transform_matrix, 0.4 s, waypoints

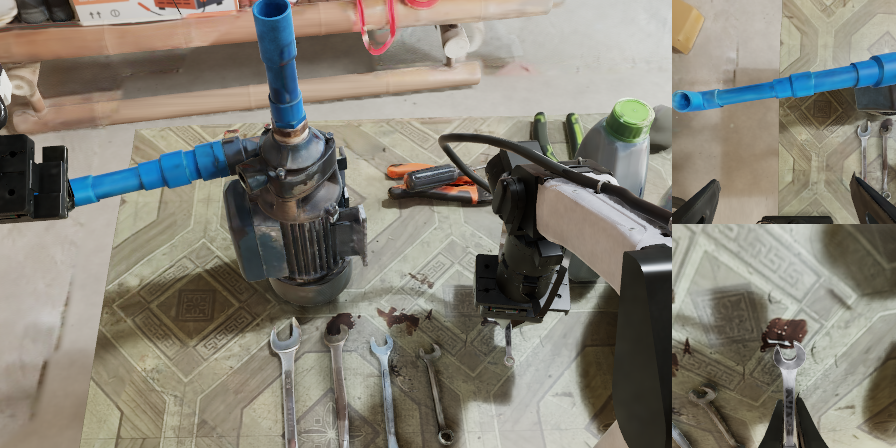R 260 -227 55, 3 -6 -100, -18 -98 5, 8. L 273 274 296, 43 -2 -90, 1 -100 3, 92. Camera -135 6 774, 61 -4 -79, -6 -100 0
right matrix: 0.983 -0.181 0.028 0.260 -0.179 -0.982 -0.056 -0.227 0.038 0.050 -0.998 0.055; gripper: 0.008
left matrix: 0.901 0.014 0.434 0.273 0.025 -1.000 -0.018 0.274 0.433 0.027 -0.901 0.296; gripper: 0.092

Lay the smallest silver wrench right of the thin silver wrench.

right matrix: 0.998 -0.054 0.024 0.198 -0.054 -0.998 -0.016 -0.202 0.025 0.014 -1.000 0.043; gripper: 0.000
left matrix: 0.901 0.014 0.435 0.274 0.024 -1.000 -0.018 0.274 0.434 0.027 -0.900 0.296
